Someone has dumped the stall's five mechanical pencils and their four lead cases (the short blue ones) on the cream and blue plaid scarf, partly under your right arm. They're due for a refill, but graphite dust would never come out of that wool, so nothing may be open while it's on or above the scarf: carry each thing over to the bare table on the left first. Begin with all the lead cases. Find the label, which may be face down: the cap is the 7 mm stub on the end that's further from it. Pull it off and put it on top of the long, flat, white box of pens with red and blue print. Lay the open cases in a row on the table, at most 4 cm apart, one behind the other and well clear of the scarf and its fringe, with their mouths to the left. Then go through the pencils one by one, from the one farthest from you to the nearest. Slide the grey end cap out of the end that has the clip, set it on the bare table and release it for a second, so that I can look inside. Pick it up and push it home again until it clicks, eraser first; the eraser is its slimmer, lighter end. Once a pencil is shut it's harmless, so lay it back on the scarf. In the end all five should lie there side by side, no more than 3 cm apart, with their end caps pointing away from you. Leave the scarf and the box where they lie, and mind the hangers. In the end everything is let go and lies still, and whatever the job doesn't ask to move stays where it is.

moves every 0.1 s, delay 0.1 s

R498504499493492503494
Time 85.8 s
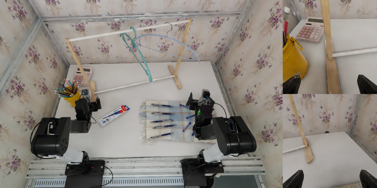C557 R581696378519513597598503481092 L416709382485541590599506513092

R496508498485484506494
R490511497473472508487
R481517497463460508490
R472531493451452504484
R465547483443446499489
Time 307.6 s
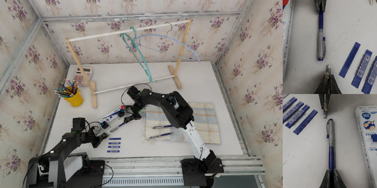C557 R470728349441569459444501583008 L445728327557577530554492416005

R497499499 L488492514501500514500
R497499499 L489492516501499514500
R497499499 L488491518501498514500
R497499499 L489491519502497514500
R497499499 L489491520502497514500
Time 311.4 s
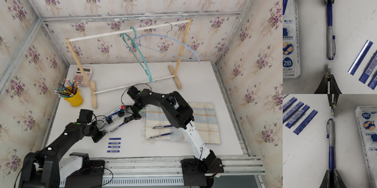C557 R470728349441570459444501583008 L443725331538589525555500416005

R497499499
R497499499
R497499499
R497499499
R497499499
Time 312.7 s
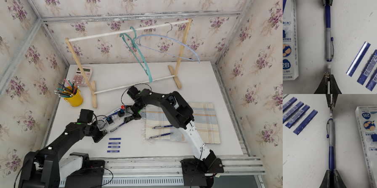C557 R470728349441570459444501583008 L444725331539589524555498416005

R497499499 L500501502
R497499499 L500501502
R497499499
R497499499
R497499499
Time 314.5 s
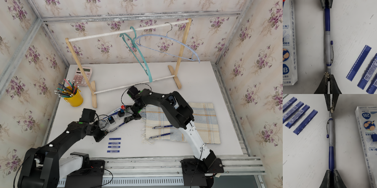C557 R470728349441570459444501583008 L446726332539589523554498416005

R497499499 L501498503
R497499499 L500498503
R497499499 L500498503
R497499499 L500498503
R497499499 L500498503
R497499499 L501498503
R497499499 L501498503
R497499499 L501498502
R497499499 L500498502
R497499499 L500498502
R497499499 L501499502
R497499499 L501499502
R497499499 L501499502
R497499499 L501499502
R497499499 L500499502
R497499499 L501499502
R497499499 L501499502
R497499499 L501499502
R497499499 L500499502
R497499499
R497499499
R497499499
R497499499
R497499499 L501503499502500497500
R497499499 L501506496503500495500
R497499499 L501509494504501492500
R497499499 L501511492505501492500
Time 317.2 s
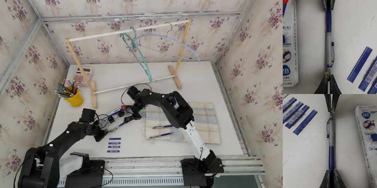C557 R470728349441570459445502583008 L446726333541587526556498417005

R497499499 L501511491503502494500
R497499499 L501510491503502494500
R497499499 L501510491503502494500
R496499499 L501511490503502492500
R496499498 L501511490504502492500
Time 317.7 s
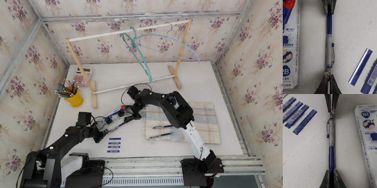C557 R470728349441570459445502584008 L446727333549581532556498417005

R496499498 L501510491503502494500
R496499498 L502509492502502496500
R496499498 L502508493501502497500
R496499498 L502507493501501497500
R496499498 L501506495501501497500
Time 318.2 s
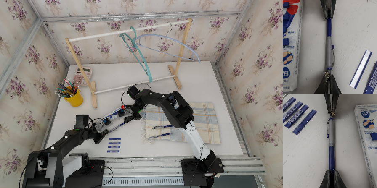C557 R470728349441570459445503584008 L446727333555576535555499416005

R496499498 L501505496501501497500
R496499498 L501504496
R496499498 L501504496
R496499498 L501504496
R496499498 L501504495
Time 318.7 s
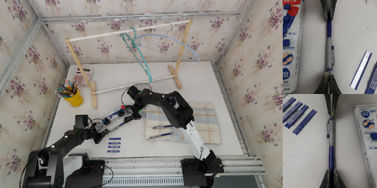C557 R470728349441570459445503584008 L447727334556575536555499416005

R496499498 L501505495
R496499498 L501505495
R496499498 L500504495
R496499498 L500504495
R496499498 L500504495
R496499498 L500504495
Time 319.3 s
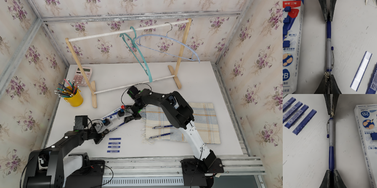C557 R470728349441570459445503584008 L447727334557573537554500416005

R496499498 L500504495
R496499498 L499504495
R496499498 L499504495
R496499498 L499504495
R496499498 L499504495
R496499498 L499503495
R496499498 L499504495
R496499498 L499503495
R496499498 L499503495
R496499498 L499503495
R496499498 L499503496
R496499498 L499503497
R496499498 L499503497
R496499498 L500503497
R496499498 L500502497
R496499498 L500502498500499499500
R496499498 L501502498502499496500
R496499498 L502501499503499494500
R496499498 L503501499504500493500
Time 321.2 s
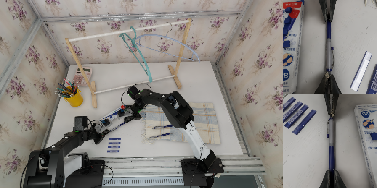C557 R470728349441570459445503584008 L447728334559571539555500416005

R496499498 L504500500504501494500
R496499498 L504499501504501494500
R496499498 L505498503505502494500
R496499498 L505498503505502493500
R496499498 L504498502505501495500
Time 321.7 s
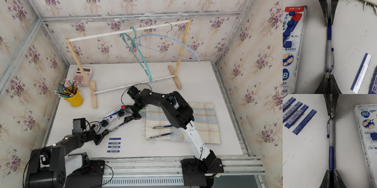C557 R470728349441570459445503584008 L447728334564565542555499417005

R496499498 L503498501503501497500
R496499498 L502499500
R496499498 L502499500
R496499498 L502499500
R496499498 L502499500
R496499498 L502499500
R496499498 L502499500
R496499498 L503498501
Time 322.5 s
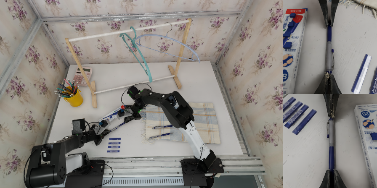C557 R470728349441570459445503584008 L447728334565563543556499417005

R496499498 L503498501
R496499498 L504498501
R496499498 L504498501
R496499498 L504498501
R496499498 L504499500
R496499498 L504499500
R496499498 L504499500
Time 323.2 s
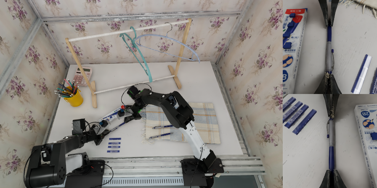C557 R470728349441570459445503584008 L448728334565563543556499417005

R496499498 L503499500
R496499498 L503499500
R496499498 L503499500
R496499498 L503499500
R496499498 L503499500501501499517
R496499498 L503499500501501499517
R496499498 L503498501501501499511
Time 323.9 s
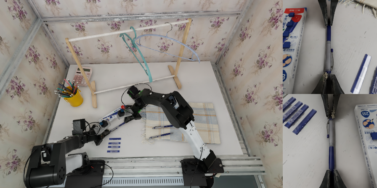C557 R470728349441570459446503584008 L448728333566563541555498416021

R496499498 L501497504
R496499498 L500497504
R496499498 L500497504
R496499498 L494488500
R496499498 L488479497
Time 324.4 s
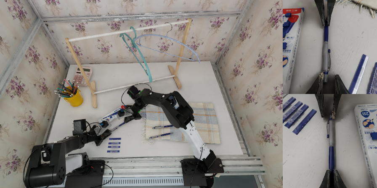C557 R470728349441570459446503584008 L449728333566563541555497416021

R498488497500502501494 L483481496
R501476496501505500494 L483486495502501499500
R503465496501507500494 L493493493501504498500
R503455496502508500494 L500493495503505497500
R496456500502506503494 L504489502505505497500
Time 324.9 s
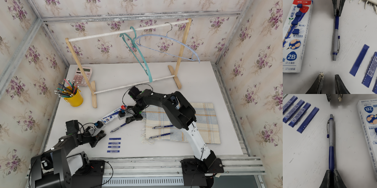C557 R474727347444574462450507587008 L442727330562566542559496419021

R491459501502503507494 L504488505506504497500
R485463501501501510494 L503488507506503497500
R484464500501500511494 L502488508506503498500
R483464500501500512494 L501489508506502498500
R483463500501499512494 L500492506504501499500
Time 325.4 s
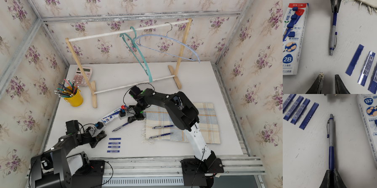C557 R476726348447577465454508588008 L443725330565564542556497417021

R483465500501499512494 L500495503
R484468499501498512494 L500498502
R497473496500509511494
R511479494499520509494
R532485491498538507494
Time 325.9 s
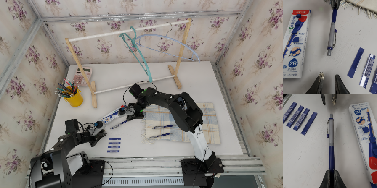C557 R478719345441575471461504592008 L443724331565562543555499417021

R541485500501551506494
R549484511504560505494
R551481523506565506494
R559481533506566506494
R570484537505566505494
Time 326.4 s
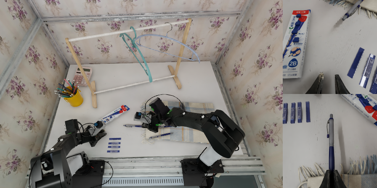C557 R502715338437577514525503597008 L443724331565562543555499417021

R579488538504563504494
R585492534504560503494
R589496527503555501494
R592500519501551500494
R594503513499548499494
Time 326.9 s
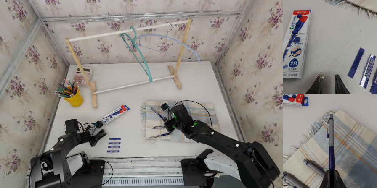C557 R535710347462572558584501555008 L443724331565562543556499417021

R595506508498545498494
R586513505497540498494
R577519503497535498494
R547530502497522498494
R521536502498511499494
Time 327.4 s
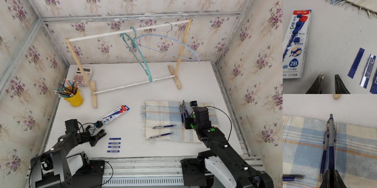C557 R568714349498574567600500503008 L443724331565562543556499417021

R504524506501503500494
R501506511505502500494
R500491516509501500494
R500491513507501500494
R500494510506501500494
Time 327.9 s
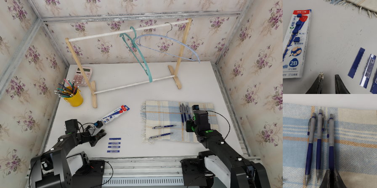C557 R569721348499576565600500501008 L443724331565562543556499417021

R500495509505501500494
R500497507504500500494
R501499504
hold
hold
